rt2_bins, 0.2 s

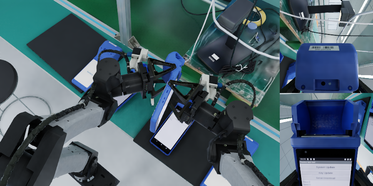R 292 134 233, 0 100 -1, -2 -1 -100, 81. L 335 168 232, 79 -61 -1, 2 1 100, 81. Camera -9 7 811, 37 29 -88, 62 -79 0

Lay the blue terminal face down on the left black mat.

0 127 128 127 128 126 131 79 128 128 128 128 129 127 76
